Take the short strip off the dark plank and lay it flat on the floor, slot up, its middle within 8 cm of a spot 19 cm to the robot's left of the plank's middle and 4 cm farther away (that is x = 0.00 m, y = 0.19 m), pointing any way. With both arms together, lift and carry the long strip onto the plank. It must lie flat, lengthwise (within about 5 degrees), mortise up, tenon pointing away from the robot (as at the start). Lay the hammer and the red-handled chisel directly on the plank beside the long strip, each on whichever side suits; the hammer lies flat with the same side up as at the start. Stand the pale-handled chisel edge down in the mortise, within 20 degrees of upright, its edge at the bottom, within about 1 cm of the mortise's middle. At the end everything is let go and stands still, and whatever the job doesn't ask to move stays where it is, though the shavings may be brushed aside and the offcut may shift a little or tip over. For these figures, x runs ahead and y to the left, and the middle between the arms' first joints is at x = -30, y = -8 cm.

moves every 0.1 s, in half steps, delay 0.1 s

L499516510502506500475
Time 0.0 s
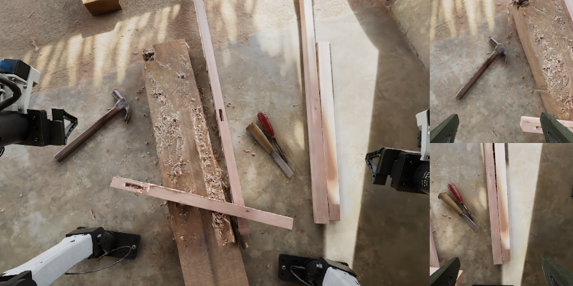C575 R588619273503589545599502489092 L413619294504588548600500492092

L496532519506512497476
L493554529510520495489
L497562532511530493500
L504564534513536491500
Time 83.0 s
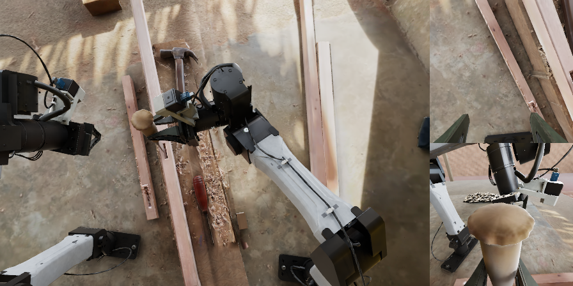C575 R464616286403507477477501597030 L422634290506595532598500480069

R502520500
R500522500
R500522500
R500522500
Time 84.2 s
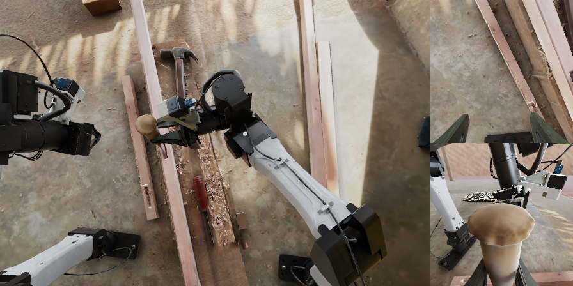C575 R464621285403506477477500597030 L422634290506595532598500480069

R498536504495500494490
R498538504496500496490
R498538504
R498534504
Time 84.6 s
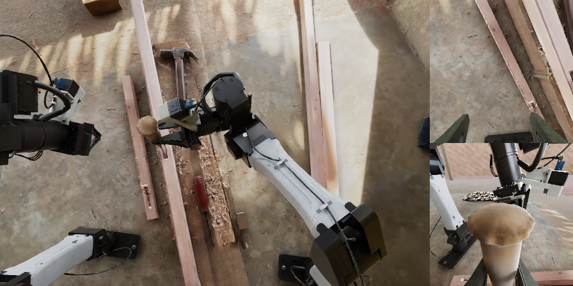C575 R464623285403506477476500597030 L422634290506595532598500480069

R496530504495500494490
R496526504
R498524504
R496520504
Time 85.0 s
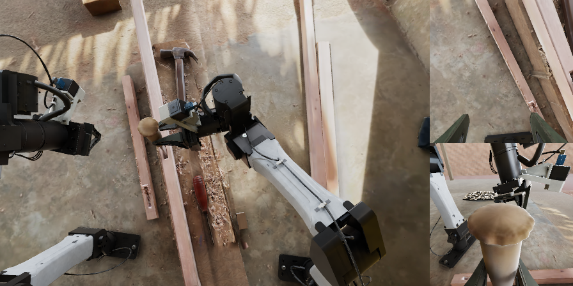C575 R464624285403507476476501597030 L422634290506595532598500480069

R498518504
R498512502
R500506502
R500504502
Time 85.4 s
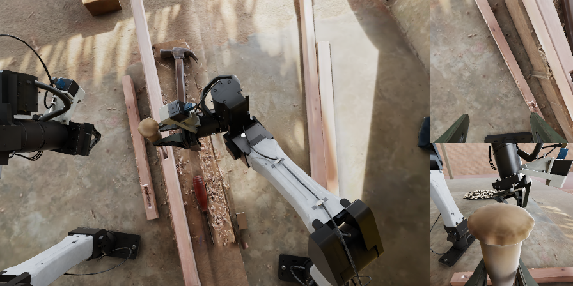C575 R464626285403508476476502597030 L422634290506595532598500480069

R500504504
R500504504
R500504504
R500504504
R500504504
R500504504
R500504504
R500504504
R500504504
R500500500500500500490
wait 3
R500500500500500500540
R500500500500500500540
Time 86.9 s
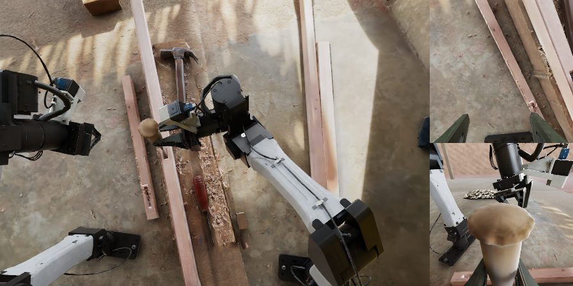C575 R464626285403508476476502597035 L422634290506595532598500480069

R500500500500500500540
R500498502500500500512
R500498502502500500505
hold
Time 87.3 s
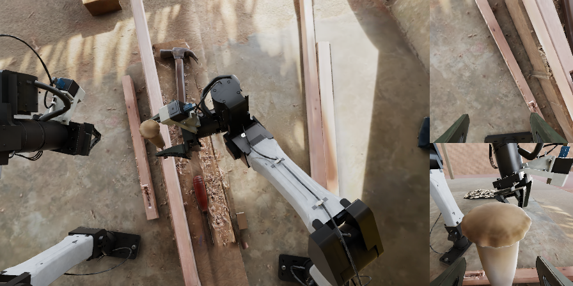C575 R464627285403508476476503597079 L422634290506595532598500480069

R500496500
R500494500
R506494503
R513494505
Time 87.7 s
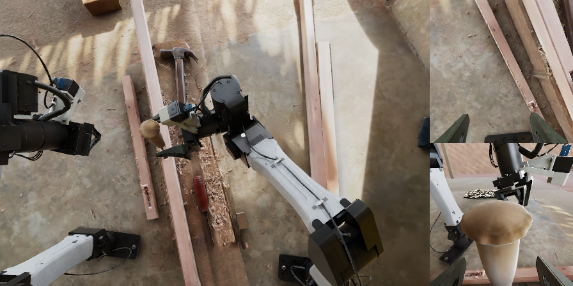C575 R464627285403508475476502597079 L422634290506595532598500480069

R531494507
R545494509500500502500
R562492512500504502500
R569492505500504502500
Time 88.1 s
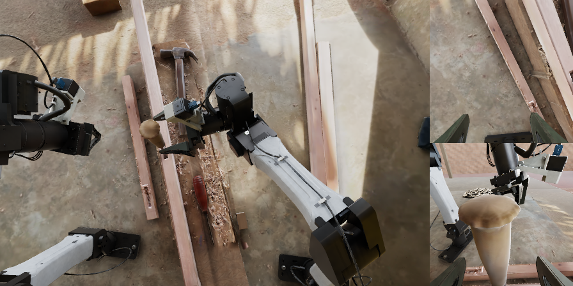C575 R468628288403509477477502597079 L422634290506595532598500480069

R574484498502508504500
R576472494505510506500
R565472491504508504500
R555476490500508502500
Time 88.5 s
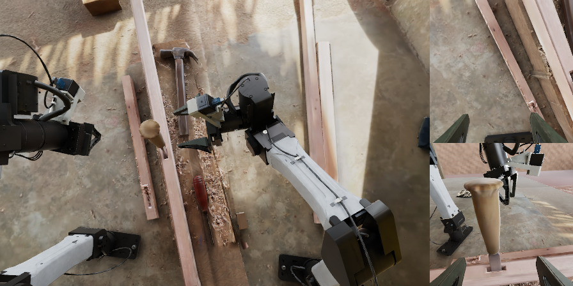C575 R479628291401508485486502599079 L422634290506595532598500480069

R547482489500508502500
R541486490500508502500
R537484490500508502500
R531484491500508502500
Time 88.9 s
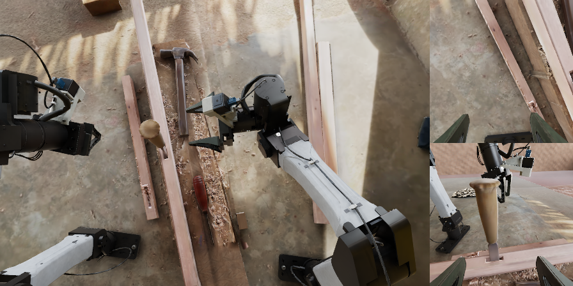C575 R485628292401508490490502599079 L422634290506595532598500480069

R529484491500508502500
R527484493500510500500
R530484495498510500500
R527484493500510502500
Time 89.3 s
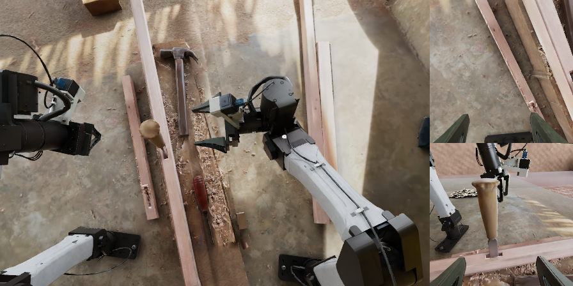C575 R487628292401508493493501600079 L422634290506595532598500480069

R521488492498508500500
R515490490
R511488491
R511486491
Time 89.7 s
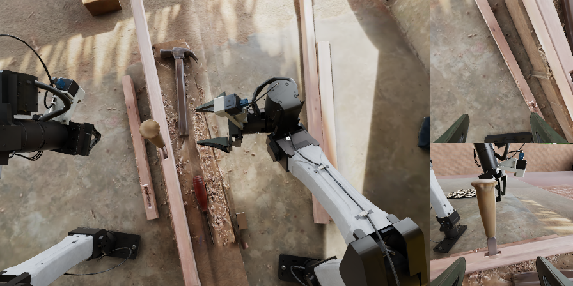C575 R489628293400508495495501600079 L422634290506595532598500480069

R511486491
R509488493
R506496495
R504504498
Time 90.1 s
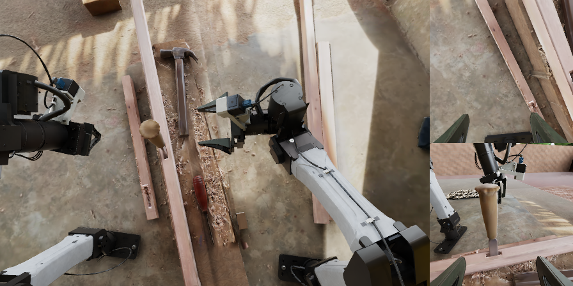C575 R490625291400508496496501600079 L422634290506595532598500480069

R502504500
hold
hold
hold
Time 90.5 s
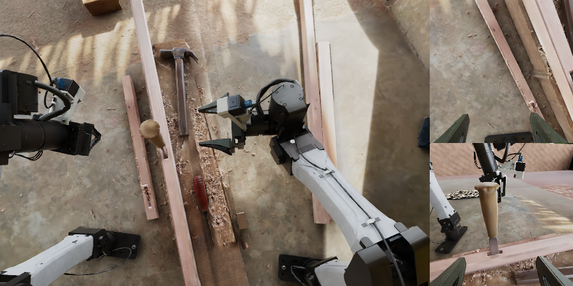C575 R490626291400508496496502600079 L422634290506595532598500480069

hold
hold
hold
hold
